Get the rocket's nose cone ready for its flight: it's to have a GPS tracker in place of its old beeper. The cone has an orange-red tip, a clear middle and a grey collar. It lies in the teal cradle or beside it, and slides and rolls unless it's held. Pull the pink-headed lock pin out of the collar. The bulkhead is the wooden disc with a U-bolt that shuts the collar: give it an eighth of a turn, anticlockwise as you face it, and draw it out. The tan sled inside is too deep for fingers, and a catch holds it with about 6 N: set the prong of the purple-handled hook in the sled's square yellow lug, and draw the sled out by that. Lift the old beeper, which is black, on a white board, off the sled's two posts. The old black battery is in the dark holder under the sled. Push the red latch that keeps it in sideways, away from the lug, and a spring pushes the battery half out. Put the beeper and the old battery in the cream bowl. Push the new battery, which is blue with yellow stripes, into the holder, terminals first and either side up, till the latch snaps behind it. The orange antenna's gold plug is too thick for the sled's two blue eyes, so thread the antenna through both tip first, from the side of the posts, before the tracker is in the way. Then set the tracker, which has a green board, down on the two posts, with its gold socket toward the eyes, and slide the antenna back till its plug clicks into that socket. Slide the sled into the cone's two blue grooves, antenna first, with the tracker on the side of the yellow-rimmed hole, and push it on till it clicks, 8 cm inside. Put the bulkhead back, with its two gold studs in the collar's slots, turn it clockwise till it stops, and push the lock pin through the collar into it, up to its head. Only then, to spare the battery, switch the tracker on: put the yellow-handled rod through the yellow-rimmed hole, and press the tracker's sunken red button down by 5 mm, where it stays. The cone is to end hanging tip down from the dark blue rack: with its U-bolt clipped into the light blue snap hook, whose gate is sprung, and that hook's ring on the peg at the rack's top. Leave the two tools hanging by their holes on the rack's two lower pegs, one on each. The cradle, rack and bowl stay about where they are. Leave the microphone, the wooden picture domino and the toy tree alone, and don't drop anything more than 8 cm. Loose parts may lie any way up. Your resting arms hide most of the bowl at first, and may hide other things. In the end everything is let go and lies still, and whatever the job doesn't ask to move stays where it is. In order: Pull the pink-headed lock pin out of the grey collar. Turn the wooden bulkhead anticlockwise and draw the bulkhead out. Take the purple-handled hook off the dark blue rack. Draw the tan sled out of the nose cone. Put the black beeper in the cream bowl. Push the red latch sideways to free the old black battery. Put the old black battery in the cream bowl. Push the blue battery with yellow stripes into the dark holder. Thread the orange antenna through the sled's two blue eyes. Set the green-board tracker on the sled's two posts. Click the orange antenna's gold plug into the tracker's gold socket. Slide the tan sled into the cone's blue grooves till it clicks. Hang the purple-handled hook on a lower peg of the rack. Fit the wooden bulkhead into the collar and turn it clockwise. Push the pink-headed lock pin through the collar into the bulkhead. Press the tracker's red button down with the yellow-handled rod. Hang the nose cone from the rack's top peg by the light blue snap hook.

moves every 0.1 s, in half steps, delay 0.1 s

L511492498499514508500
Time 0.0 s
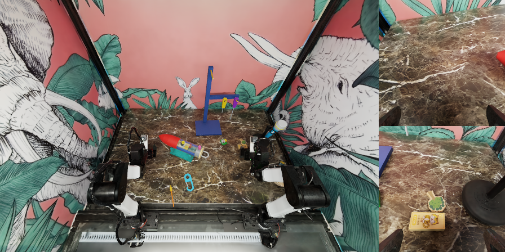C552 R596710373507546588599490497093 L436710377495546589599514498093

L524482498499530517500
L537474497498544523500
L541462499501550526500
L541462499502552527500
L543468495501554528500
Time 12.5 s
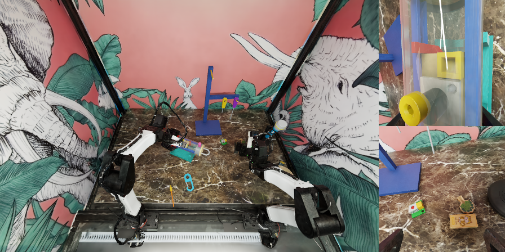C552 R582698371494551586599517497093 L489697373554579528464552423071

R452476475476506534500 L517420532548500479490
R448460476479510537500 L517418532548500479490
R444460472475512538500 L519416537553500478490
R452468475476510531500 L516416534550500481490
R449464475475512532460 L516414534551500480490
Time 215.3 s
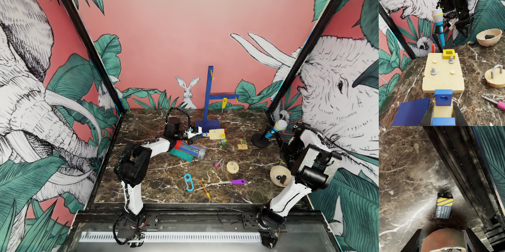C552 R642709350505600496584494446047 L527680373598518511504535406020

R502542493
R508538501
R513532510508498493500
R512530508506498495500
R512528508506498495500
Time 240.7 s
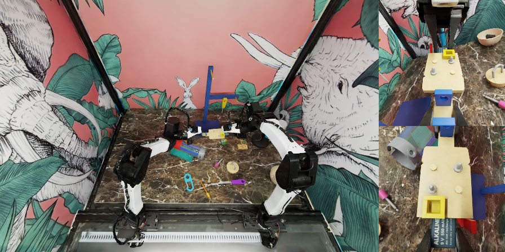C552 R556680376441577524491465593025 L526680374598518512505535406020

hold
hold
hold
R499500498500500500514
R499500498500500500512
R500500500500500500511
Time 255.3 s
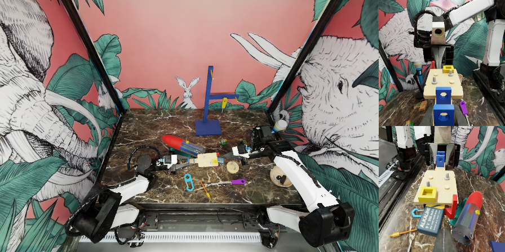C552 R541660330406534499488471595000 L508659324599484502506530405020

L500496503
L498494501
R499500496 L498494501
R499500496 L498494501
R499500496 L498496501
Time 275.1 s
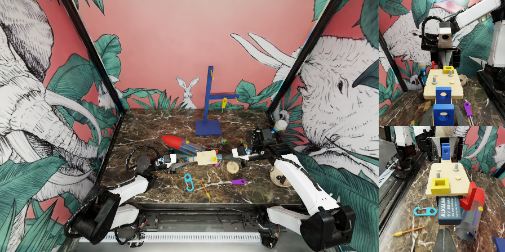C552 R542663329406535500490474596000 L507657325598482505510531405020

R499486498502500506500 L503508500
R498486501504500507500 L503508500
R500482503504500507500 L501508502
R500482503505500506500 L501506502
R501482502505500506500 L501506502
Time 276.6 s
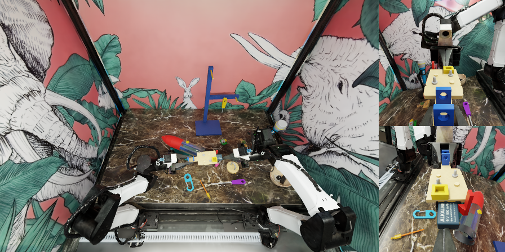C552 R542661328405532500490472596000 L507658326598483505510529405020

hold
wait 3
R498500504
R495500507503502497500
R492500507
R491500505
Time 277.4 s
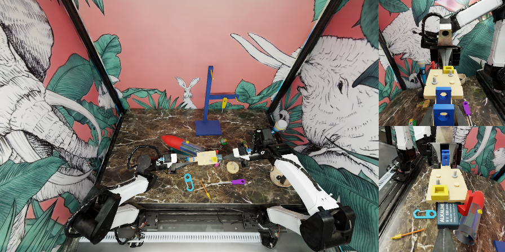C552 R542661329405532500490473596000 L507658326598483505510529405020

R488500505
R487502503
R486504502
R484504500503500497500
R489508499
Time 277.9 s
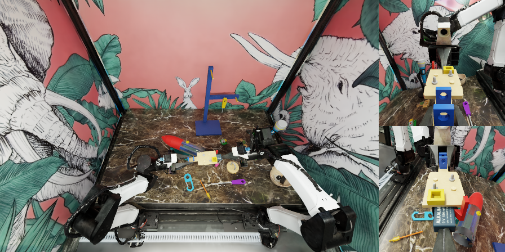C552 R540660329405531500491472596000 L507658326598483505510529405020

R492508499
R494510500
R494510500
R494510500
R494510500
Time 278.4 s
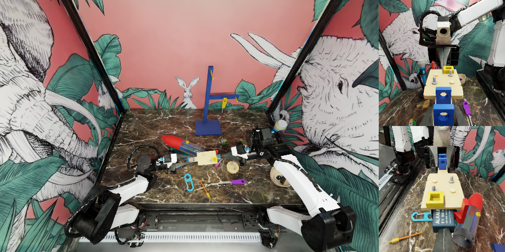C552 R539660329405531500491472596000 L507658326598483505510529405020

R496510498
R499510498
R499508498
R500506500
hold
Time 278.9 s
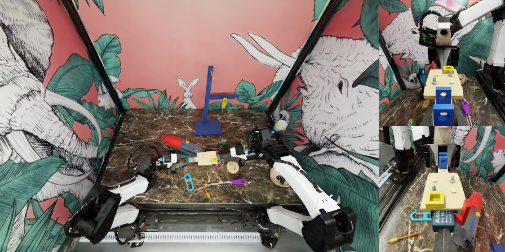C552 R539661329405532500490471595000 L507658326599483504509529405020

hold
hold
R493502498
R487500498
R482500497
R482498497
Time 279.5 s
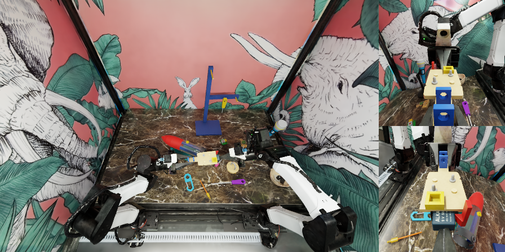C552 R538662329406533500490472595000 L507658325599484504509529405020

R483496499
R483496499
R483496499
R483494499
R489494499
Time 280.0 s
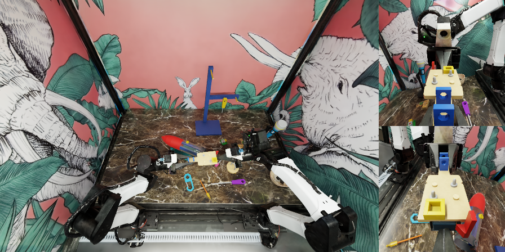C552 R535662329406534500490472596000 L507658325599484504509529405020

R493492501
R494492500
R494492500
R496492498
R495494497
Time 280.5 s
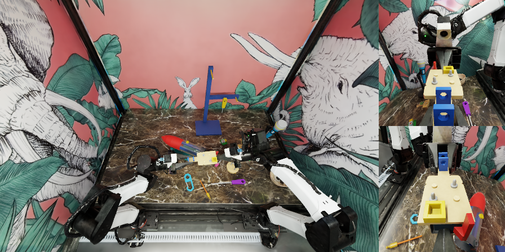C552 R534662329406534501491473596000 L507658326599483505509529405020

R495494497
R496494498
R495494497
R495492497
R506492495501496504500
R516490491500494506500
R528490492500494506500
R535490491498494507500
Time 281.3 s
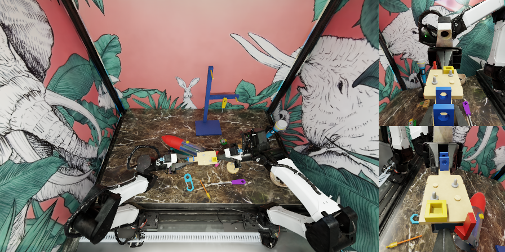C552 R535662328406534501491473596000 L507658326599483505509529405020

R545486491498496504536
R552482487498496501536
R534496460487496490524
R509514431474496483500
R487532411465498475500
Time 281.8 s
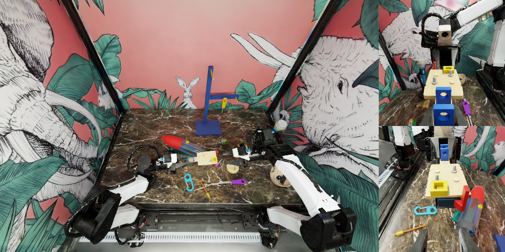C552 R542663327407536500491476597035 L507658326599483505509529405020

R481542411463504466500
R493536446470510471500
R494538460467516468500
R494542463464520465500
R489546451462518459500
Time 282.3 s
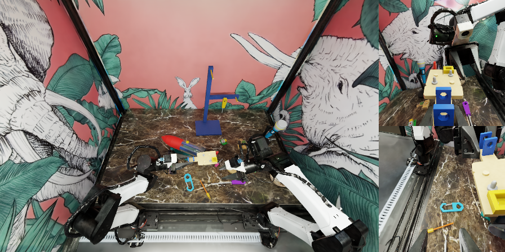C552 R537668312414550490485494599036 L507658326599483505509529405020

R492544454463522458500
R497544466465528453500
R502544472467532452500
R504542478471534451500
R505540485475536450500
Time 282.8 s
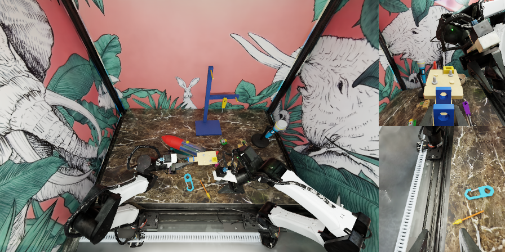C552 R534676300429568482492518598036 L507658326599483505509529405020

R505536490481538450500
R506530495487540451500
R507526499492542451500
R508526501497544450500
R511528504502548453500
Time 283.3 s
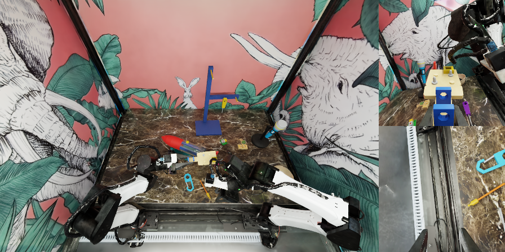C552 R533685293450585482515528595036 L507658326599483505509529405020

R514528507508550454500
R516530510514552459500
R516532515520554462500
R510532521526556472500
R502530524531556481500
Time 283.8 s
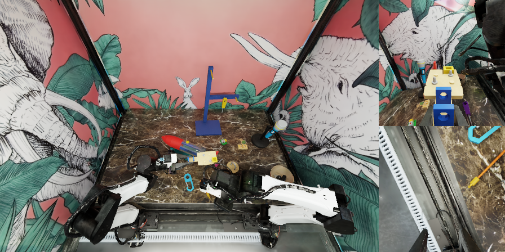C552 R534692289473596495542517589036 L507658326599483505509529405020

R504532526536556487500
R505532527539556493500
R506530529544556502500
R505526530545554509500
R502520533545552519500
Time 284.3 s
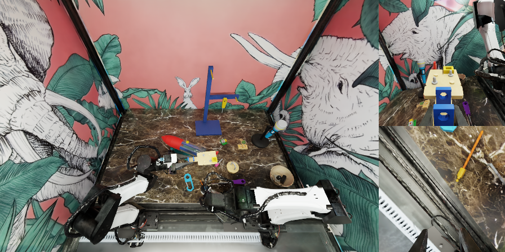C552 R535699288483597519564496577036 L507658326599483505509529405020

R499514535545552527500
R498510534544548536500
R496506532542544540500
R493502532540540547500
R489500533537538550500
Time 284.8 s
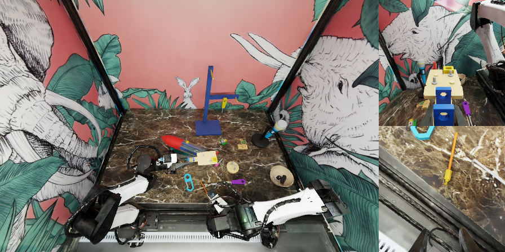C552 R538707288479587543580490560036 L507658326599483505509529405020

R487504540532532544500
R483504544526526533500
R483502544522520526500
R483496536520514517500
R486496533515510511500
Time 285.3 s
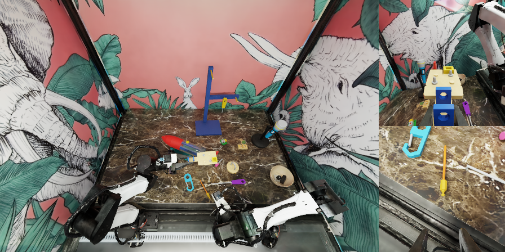C552 R537712290470577557587498549036 L507658326599483505509529405020

R486494533512508508500
R490498535511508504500
R492502533511504501500
R492504531511502501500
R495502528510502499500
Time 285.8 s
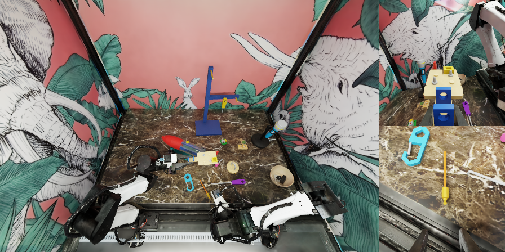C552 R535713293468575558589502545036 L507658326599483505509529405020

R496498522510502499500
R496494520510502499500
R500494518509502498500
R503494519510502496500
R504496520510502496500
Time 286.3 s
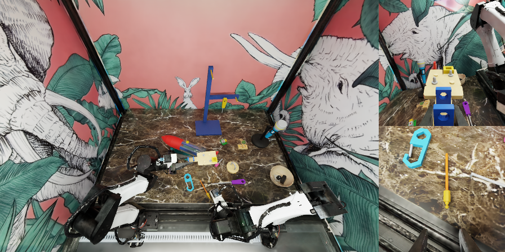C552 R534714294467574559589503546036 L507658326599483505509529405020

R503496516510502496500
R503496513506502498500
R501494507
R501494504
R498496501
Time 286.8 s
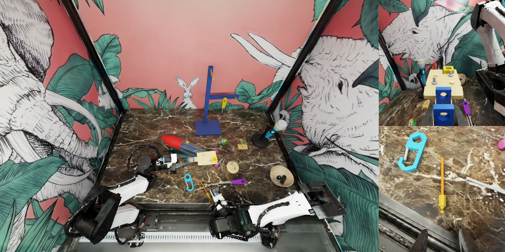C552 R534714296469573561589500545036 L507658326599483505509529405020

hold
hold
hold
hold
hold
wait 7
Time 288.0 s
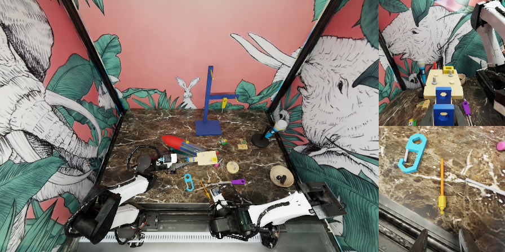C552 R534713296469572562589500545036 L507658326599483505509529405020

hold
R492516512501500502500
R485532526
R486532523
R486542520503496500500
R483538514501494502500
R485536513
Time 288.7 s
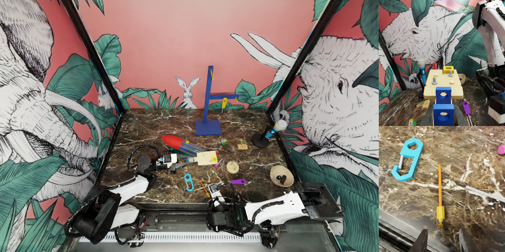C552 R532716301470571564590500543036 L507658326599483505509529405020

R486534512
R485530507498494501500
R490530506498494501500
R491530505497494500500
R494530505497494500500
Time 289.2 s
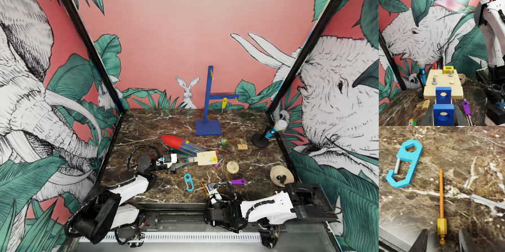C552 R530720305469569565590500543036 L507658326599483505509529405020

R494528502497496500500
R497528503
R498526501
R500522500
R502520496496496498500
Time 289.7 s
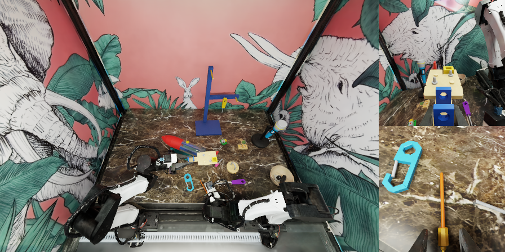C552 R528722307469569566590500543036 L507658326599483505509529405020

R502520493496496498500
R505520493495496497500
R505520493495496497500
R505518493496496498500
R505516493
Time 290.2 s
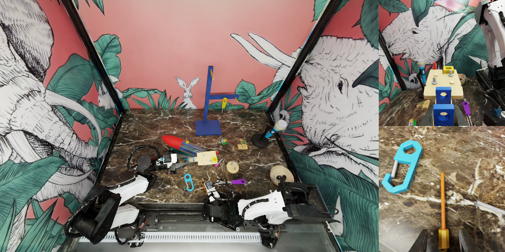C552 R528722307469569565590500543036 L507658326599483505509529405020

R503512495
R499504496
hold
hold
hold
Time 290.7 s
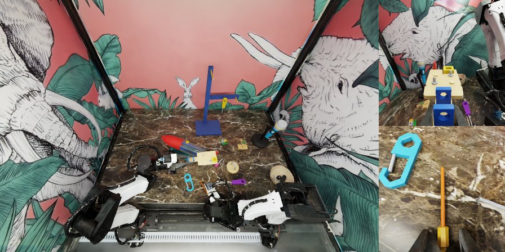C552 R529724307468570564590500544036 L507658326599483505509529405020

hold
R501500502500500500464
R501500502500500500464
R500500500500500500485
R500500500500500500491
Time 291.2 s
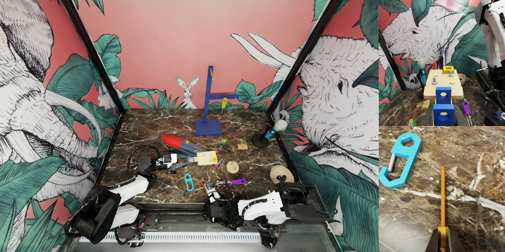C552 R529724307468570564590500544011 L507658326599483505509529405020

R500500500500500500491
R500500500500500500491
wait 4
R502458499
R502418499
R503376485502492499491
R502354469505482496491
R519360455505474485491
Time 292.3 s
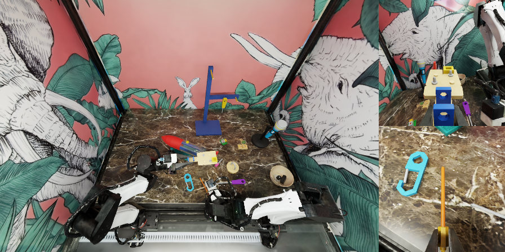C552 R527711305464569563588504546011 L507658326599483505509529405020

R536372450509470477491
R543374455511470472491
R544372459512468474491
R545366466513466475491
R545364469514464477491
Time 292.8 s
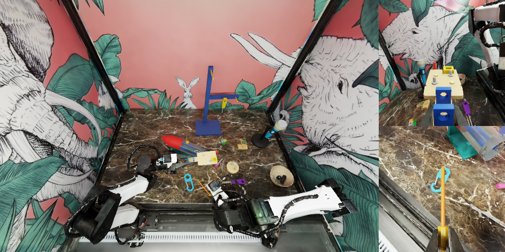C552 R528683294453568556576500565011 L507658326599483505509529405020

R544364478516458476491
R544368486516454476491
R544382502516450476491
R543396513516446476491
R540418534516444476491
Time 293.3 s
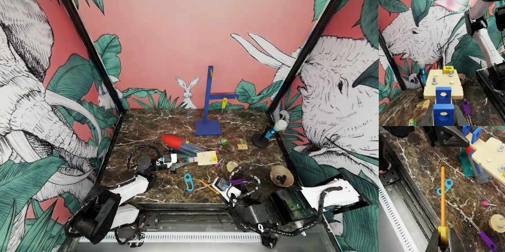C552 R532655291444568547557490582011 L507658326599483505509529405020

R535434544516440476491
R527456550514434480491
R518466548513428481491
R504476526509434489491
R493478522509430495491
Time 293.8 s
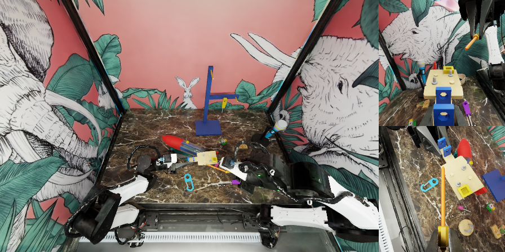C552 R541645308445573541537478590011 L507658326599483505509529405020

R488486526507430496491
R494490542507438496491
R488492545507438499491
R485496534507440502491
R484496527507446505491
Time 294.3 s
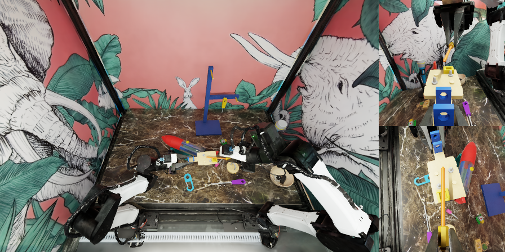C552 R542647321443578526510475596011 L507658326599483505509529405020

R479500510507460508491
R475502498505470509491
R472504492505480509491
R473508497502486509491
R476502497502490509491
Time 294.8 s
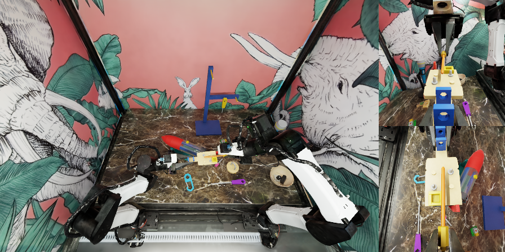C552 R541650326440578517493473596011 L507658326599483505509529405020

R476496497501492510491
R472492495501494510491
R471494494499494508491
R469496492499496508491
R473498497498498507491
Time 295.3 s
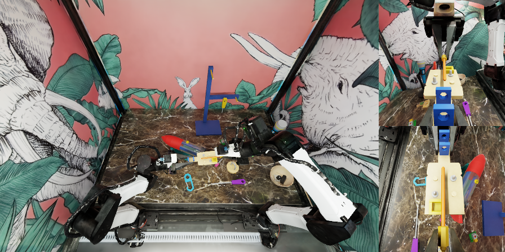C552 R538652326438577517490472595011 L507658326599483505509529405020

R480498499497500505491
R487494500
R490494501
R492494499
R492494499
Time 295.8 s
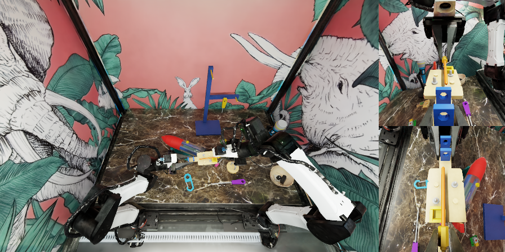C552 R536652326437576516490472595011 L507658326599483505509529405020

R494494500
R494496500
R497496500
R497496500
R499496498
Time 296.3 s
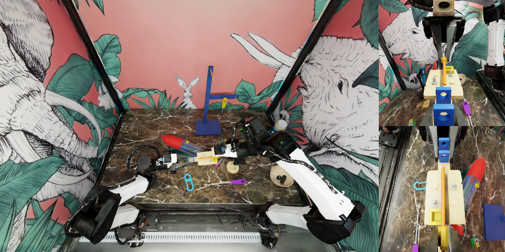C552 R535652326437576516491472596011 L507658326599483505509529405020

R499496498
R499496498
R499496498
R499496498
R499496498
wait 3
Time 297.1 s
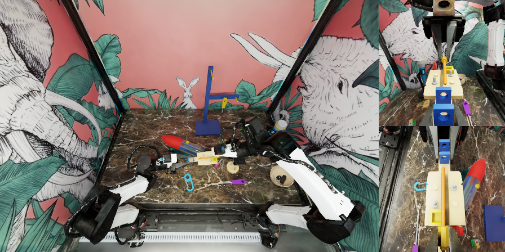C552 R535652326436576515491473596011 L507658326599483505509529405020

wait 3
R496502501
R489502502500498503491
R489502502
R486502502
R484504503
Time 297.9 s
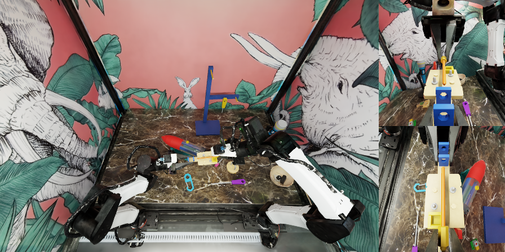C552 R534651326436575515490472596011 L507658326599483505509529405020

R486504502
R491506505
R495504504
R498502504
R500504503
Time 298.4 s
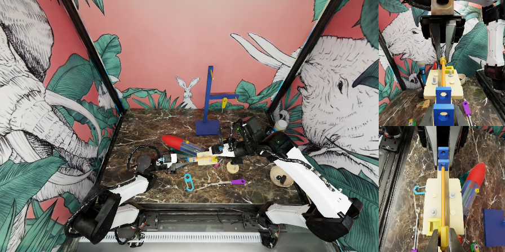C552 R532652326435574514490473596011 L507658326599483505509529405020

hold
R498504501
R500504500
R500504500
R503506500
R503506500
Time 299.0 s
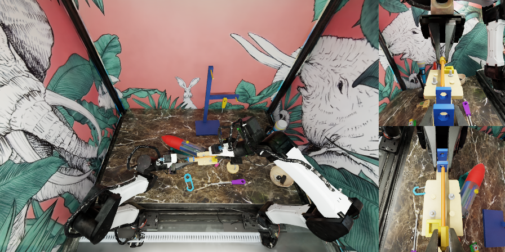C552 R531651326434574515490472596011 L507658326599483505509529405020

R503506500
R503504500
hold
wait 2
R498502501
R497502503
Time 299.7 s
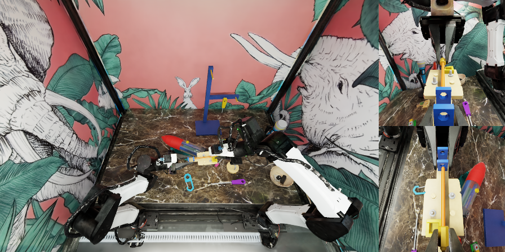C552 R532652326435575515490473596011 L507658326599483505509529405020

R493502501
R491502502
R489502499
R489502499
R490504501
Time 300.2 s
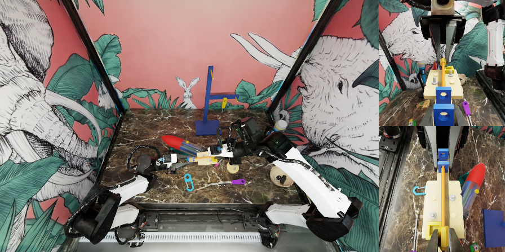C552 R531652326435574515490472595011 L507658326598483505509529405020

R494504502
R494502502
R496502501
R496502501
R497502503
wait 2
